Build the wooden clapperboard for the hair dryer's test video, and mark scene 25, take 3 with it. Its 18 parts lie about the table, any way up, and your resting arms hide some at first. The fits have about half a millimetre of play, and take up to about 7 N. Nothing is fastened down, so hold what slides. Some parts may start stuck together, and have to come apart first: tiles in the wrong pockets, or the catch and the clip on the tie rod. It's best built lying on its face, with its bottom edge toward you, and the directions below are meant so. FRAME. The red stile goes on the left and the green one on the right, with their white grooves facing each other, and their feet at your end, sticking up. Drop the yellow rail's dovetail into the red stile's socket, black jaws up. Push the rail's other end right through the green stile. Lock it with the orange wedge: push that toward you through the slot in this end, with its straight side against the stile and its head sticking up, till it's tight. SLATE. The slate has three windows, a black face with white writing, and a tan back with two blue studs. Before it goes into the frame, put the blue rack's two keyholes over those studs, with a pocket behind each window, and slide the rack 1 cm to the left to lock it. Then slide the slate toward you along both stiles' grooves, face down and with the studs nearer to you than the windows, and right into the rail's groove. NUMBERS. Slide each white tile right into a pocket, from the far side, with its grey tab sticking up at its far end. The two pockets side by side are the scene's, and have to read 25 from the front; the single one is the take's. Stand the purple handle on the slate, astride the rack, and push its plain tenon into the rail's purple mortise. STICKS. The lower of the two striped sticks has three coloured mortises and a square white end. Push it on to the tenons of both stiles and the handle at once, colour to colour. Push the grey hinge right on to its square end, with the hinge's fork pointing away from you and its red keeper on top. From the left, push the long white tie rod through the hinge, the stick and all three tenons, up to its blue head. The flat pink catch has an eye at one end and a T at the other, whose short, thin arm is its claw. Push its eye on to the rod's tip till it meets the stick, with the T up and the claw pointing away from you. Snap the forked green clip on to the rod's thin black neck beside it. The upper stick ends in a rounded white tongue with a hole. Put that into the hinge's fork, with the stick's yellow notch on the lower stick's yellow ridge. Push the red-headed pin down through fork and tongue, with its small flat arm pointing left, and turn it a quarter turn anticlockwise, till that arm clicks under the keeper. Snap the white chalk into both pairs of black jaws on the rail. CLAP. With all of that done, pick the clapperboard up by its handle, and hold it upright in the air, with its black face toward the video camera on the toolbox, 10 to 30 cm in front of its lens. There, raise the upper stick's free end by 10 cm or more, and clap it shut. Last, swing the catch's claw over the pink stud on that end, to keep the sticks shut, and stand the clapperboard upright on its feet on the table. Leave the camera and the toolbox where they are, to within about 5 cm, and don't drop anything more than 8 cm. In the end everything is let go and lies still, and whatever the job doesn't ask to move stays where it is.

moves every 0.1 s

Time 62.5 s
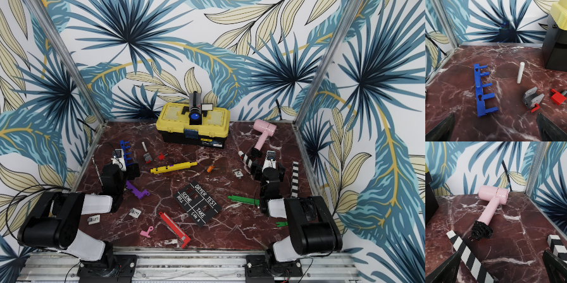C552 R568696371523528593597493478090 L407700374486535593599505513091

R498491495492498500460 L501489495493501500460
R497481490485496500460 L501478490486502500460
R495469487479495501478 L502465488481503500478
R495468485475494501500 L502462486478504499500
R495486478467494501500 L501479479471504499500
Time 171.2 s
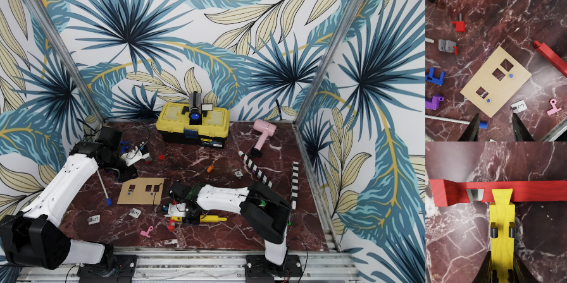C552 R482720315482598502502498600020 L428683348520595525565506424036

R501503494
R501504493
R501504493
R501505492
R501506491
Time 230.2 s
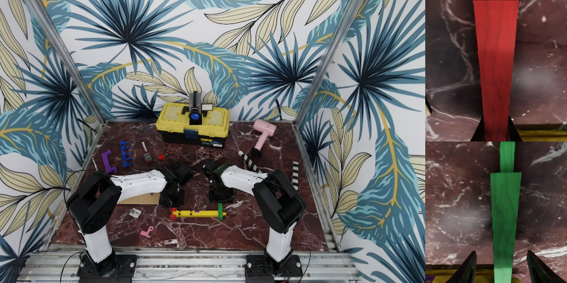C552 R515723334499600500600501499055 L465725330500600500600500499018

R501497500 L500498500
R501490500 L500498500
R502484500 L500498500
R502473501 L500498500
R502465500 L500498500
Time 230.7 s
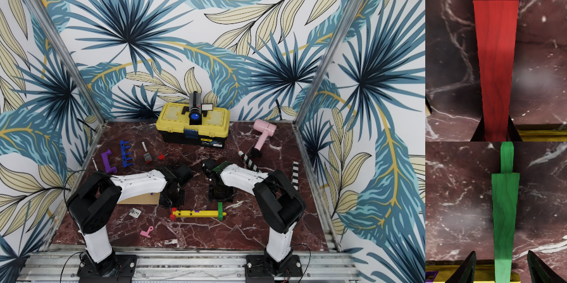C552 R514720334500600499600500499055 L465725330500600500600500499018

R511457501502499502500 L500497500500500500539
R521453501503497503500 L500497500500500500539
R521463500503497503500 L501497501501500500525
R527466502503495503500 L503496503
R529467502504492504500 L503495503
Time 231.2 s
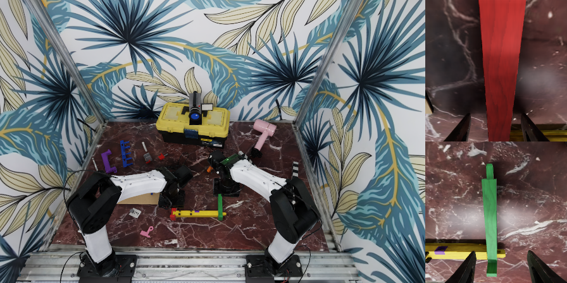C552 R520708336496600502600504501055 L464725330499600499600501499055

R533464502505490505500 L503494503
R535460502507490505500 L502489503
R535461499507488505500 L502485503
R533464498506488504500 L503481503
R522474497504490503500 L505471505
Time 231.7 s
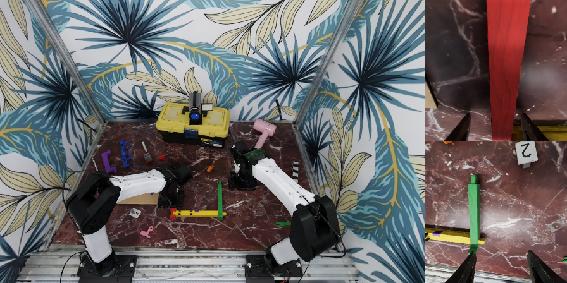C552 R533695338489599509599510508055 L464723329498600498600502499055

R510483497503492501500 L505463506502500498500
R503490497502494501500 L513464515504506496500
R501492498502495501500 L520469522506511494500
R501492499502497501500 L527477530507517493500
R501492500503497501500 L530484534507521493500
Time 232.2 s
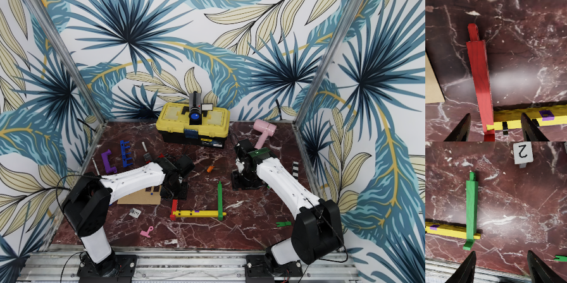C552 R534694337489599508599510513055 L470712336504600505599496489055

R501492500503498501500 L524492526505517495500
R501493501 L524496526505518496500
R501496501 L526495530507519495500
L524494529507516494500
L526493532508517494491
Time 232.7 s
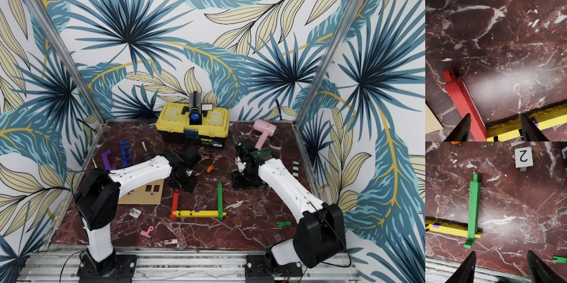C552 R534691337488599511598511515055 L478710345510599509595494468054

L528493535509519494491
L526494532508516494494
L528494534509518494500
L529492535511519494500
L526493531509516494500
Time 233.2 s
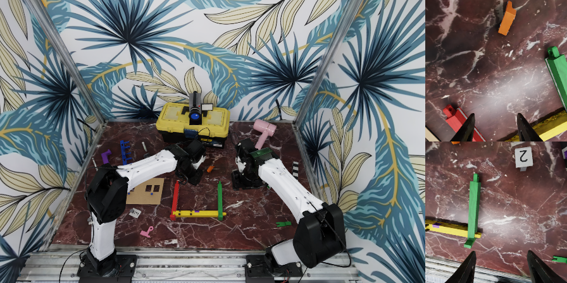C552 R534691337488599511598511515055 L487708355517597515586493449046

L528492534511517494500
L530492537512519495500
L527493533510515495500
L528493534511516495500
L527493533511517495500
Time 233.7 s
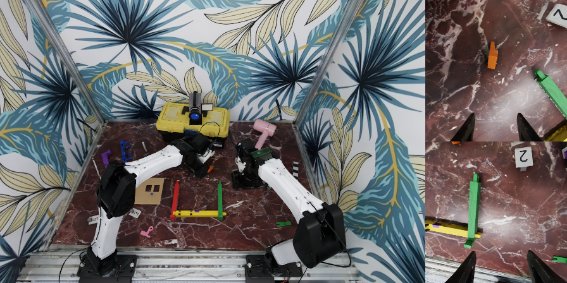C552 R534691337488599511598511515055 L495706364523595521574496433046

L526493533511515495500
L523501528509512495500
L519508522507508496500
L518511520505506496500
L517509518505505496500
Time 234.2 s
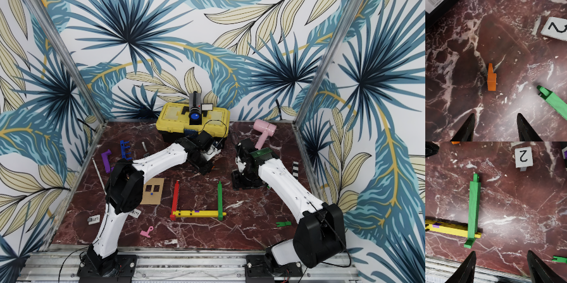C552 R534691337488599511598511515055 L500709370526594523566500425046

L516505517504503495500
L514503516504502495500
L514503515504502495500
L513504515504501495500
L513506514504501495500
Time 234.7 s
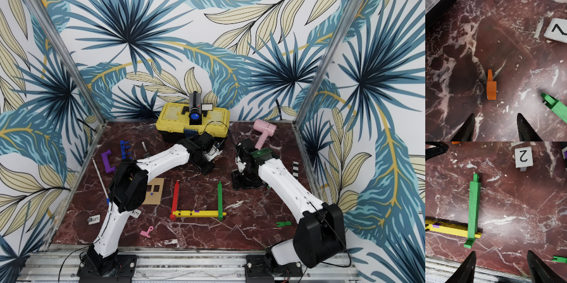C552 R534691337488599511598511515055 L501712371527593524565500424046

L513506514503501495500
L512504513503501496500
L511503511503501496500
L510499511503501496500
L510497511503501496500
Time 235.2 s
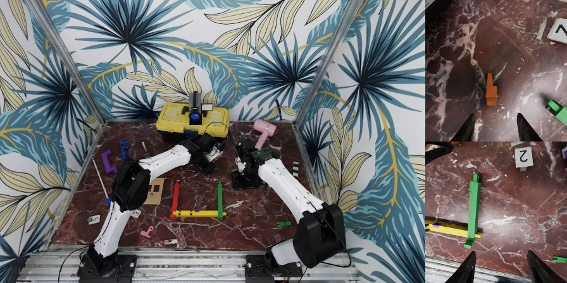C552 R534691337488599511598511515055 L502714372527593524565500424046

L510497511503501496500
L510497511503501496500
L507499508503501496500
L504499505502501497500
L502500503
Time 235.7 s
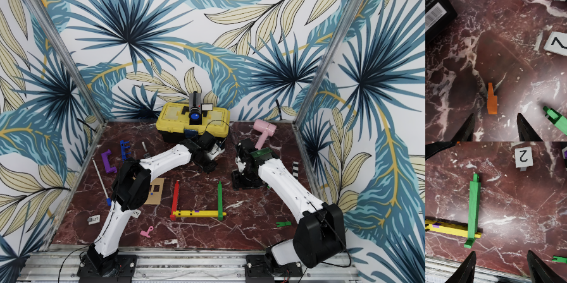C552 R534691337488599511598511515055 L505713375531591526564500423046

hold
L499503499
L499503498
L498503498
L498503498
L498503498
L498502498
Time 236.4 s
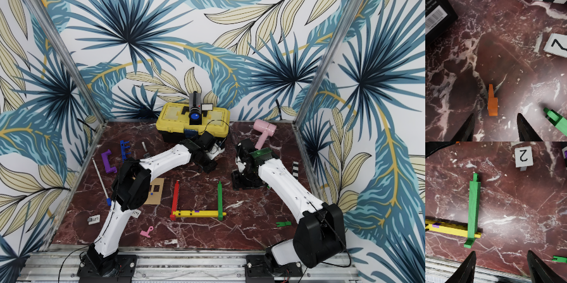C552 R534692337488599510598511515055 L505713375532591527564500423046

L499501499
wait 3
L499505501
L499510502
L499513503
L501514503
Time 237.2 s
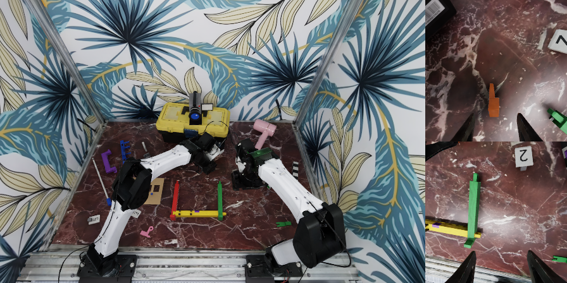C552 R534692337488599510598511515055 L504716375531591526564500423046

L502512504
L504509504
L505508504
L505508504
L505504504
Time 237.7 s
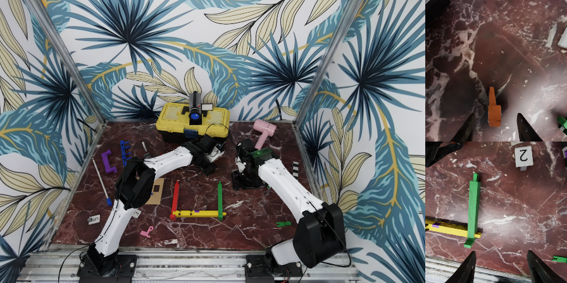C552 R534692337488599510598511515055 L504720376530592525564500423046

L504501504
L504498503
L504497504
L504497503501500499460
L504497503501500499460
